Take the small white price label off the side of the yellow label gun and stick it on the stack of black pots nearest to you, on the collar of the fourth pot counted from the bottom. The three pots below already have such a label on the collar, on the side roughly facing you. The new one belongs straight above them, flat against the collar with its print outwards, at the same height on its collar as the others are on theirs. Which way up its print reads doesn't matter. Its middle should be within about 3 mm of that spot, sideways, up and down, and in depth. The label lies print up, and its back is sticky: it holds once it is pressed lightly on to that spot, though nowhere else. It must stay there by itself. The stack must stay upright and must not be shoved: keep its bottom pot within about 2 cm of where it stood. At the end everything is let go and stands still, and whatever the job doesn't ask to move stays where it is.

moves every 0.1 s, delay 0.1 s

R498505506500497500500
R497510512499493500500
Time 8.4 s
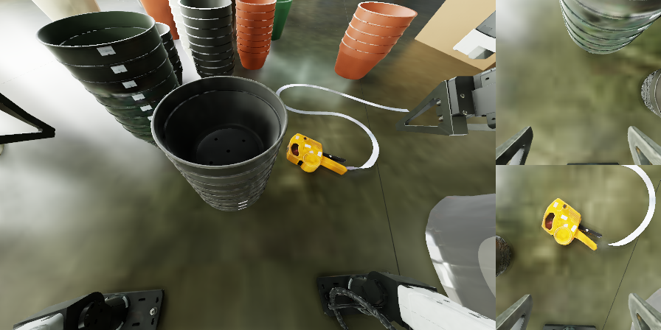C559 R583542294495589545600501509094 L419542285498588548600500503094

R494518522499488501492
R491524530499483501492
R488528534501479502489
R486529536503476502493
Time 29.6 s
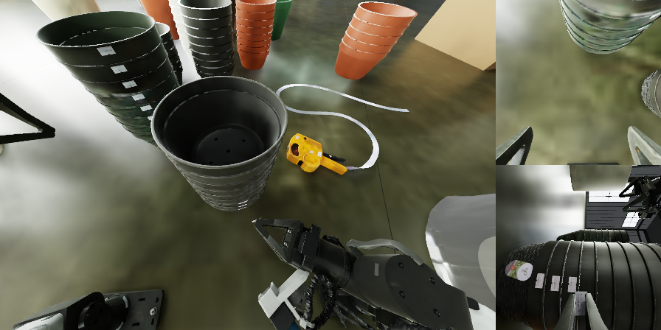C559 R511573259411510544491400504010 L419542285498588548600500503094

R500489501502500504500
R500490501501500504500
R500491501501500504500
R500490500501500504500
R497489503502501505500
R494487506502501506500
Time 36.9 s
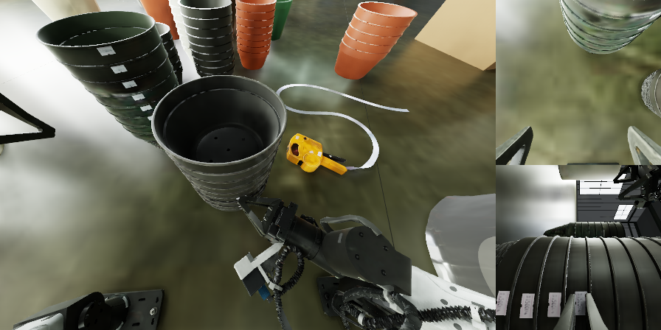C559 R503571269413502550498400500010 L419542285498588548600500503094

R501500500500501500514
R501500500500501500512
R501500500500501500507
hold
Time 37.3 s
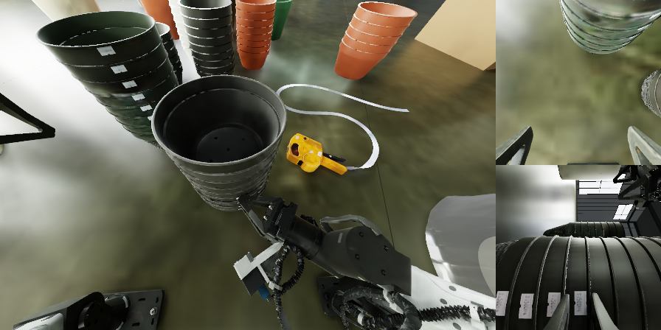C559 R503571270413502550498400500022 L419542285498588548600500503094

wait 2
R500500498
R499500497499500500500
R499500495499499500500
R499500492499498500500
R500499488499497499500
R501499483499495499500
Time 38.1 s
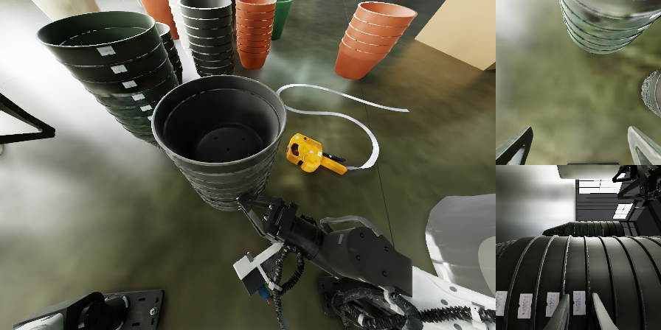C559 R503570269414501550499400500022 L419542285498588548600500503094

R504503478498494497510
R507503475498493497510
R507508479498494496505
R508521482496495493506
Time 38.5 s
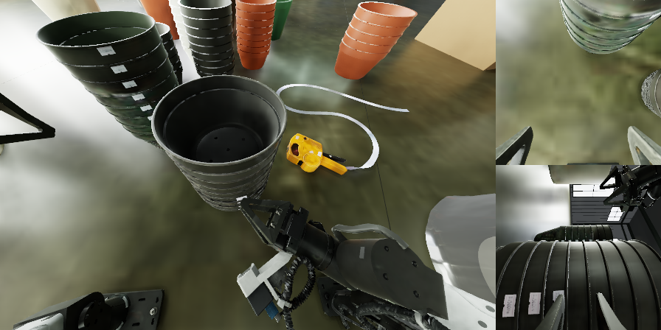C559 R504563265412495548504400497031 L419542285498588548600500503094

R506532483494495489506
R507534482494495489500
R507531483495495490500
R506532487495496490500
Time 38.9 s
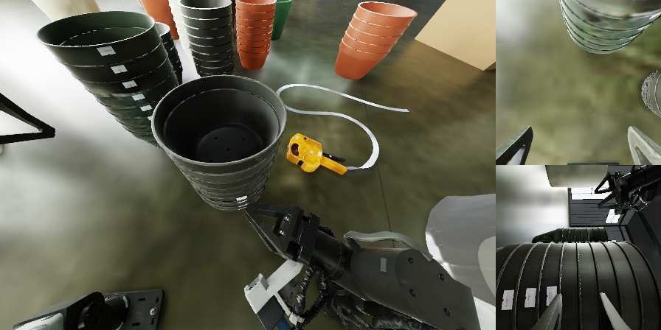C559 R506562262412495546504400497036 L419542285498588548600500503094

R505533487495496490500
R506533486495496490500
R506532486495496491500
R505530488495496492500
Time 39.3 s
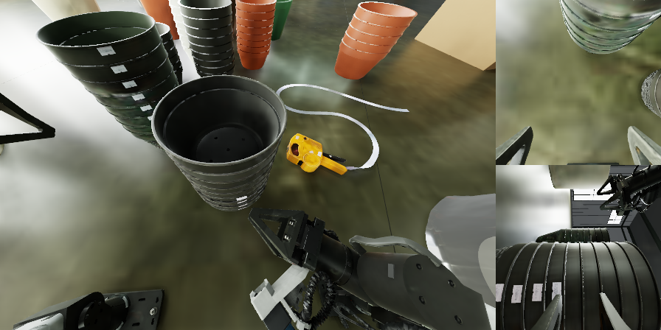C559 R508563261411497546502400498036 L419542285498588548600500503094

R502531490495496491500
R501530491495496492500
R500528491496496492500
R500526491496496493500
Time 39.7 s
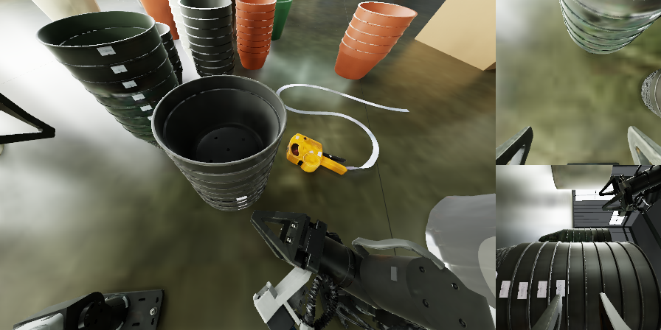C559 R509564260411499546501400499036 L419542285498588548600500503094

R501526492496496493500
R501525491496496493500
R500525491497496494500
R500524491497496494500
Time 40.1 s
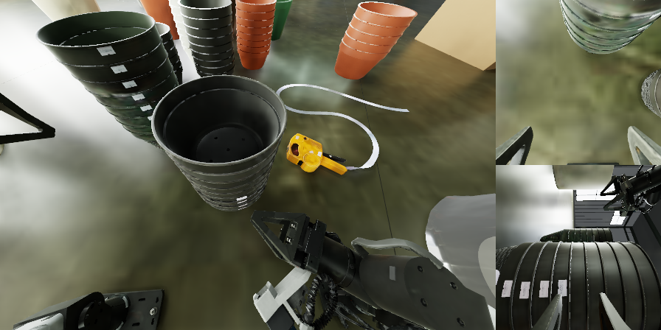C559 R509564260411500546500400499036 L419542285498588548600500503094

R500524492497496494500
R500522491497496495500
R500523491497496494500
R500522491497496495500
R500523492497496494500
R500523492497496494500
R500523491497496494500
R500523491497496494500
R500523492497496494500
R500523492497496494500
R500500500500500500500
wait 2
R499500497
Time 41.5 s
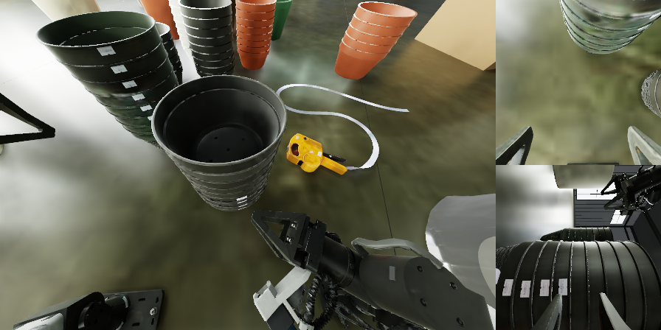C559 R509565260411500546500400499036 L419542285498588548600500503094

R499500497
R498501497
R498501497
R498500497
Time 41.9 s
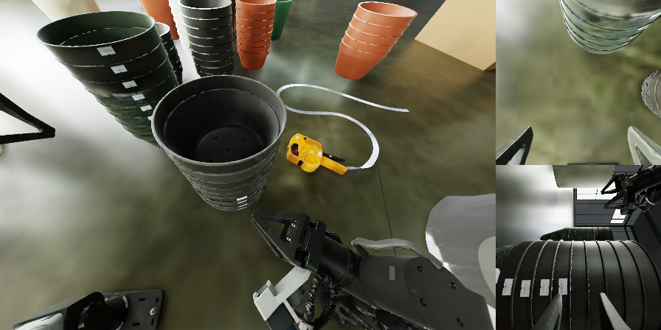C559 R509565261411500546500400499036 L419542285498588548600500503094

R499499497
R499499497
R499499497
R499500497
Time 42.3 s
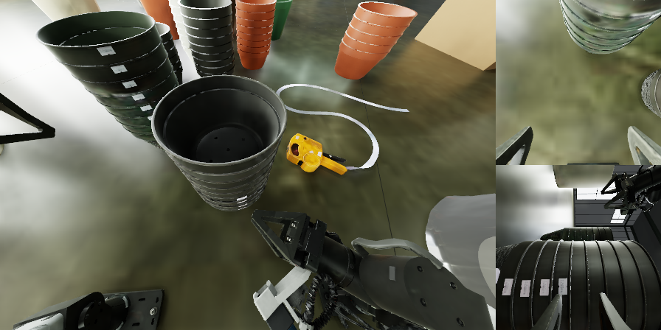C559 R509565261411500546500400499036 L419542285498588548600500503094

R499500497
R498501497
R498501497
R498500497
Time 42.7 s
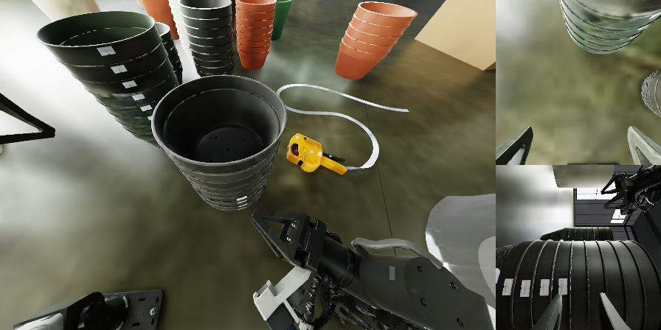C559 R509565261411500546500400499036 L419542285498588548600500503094

done
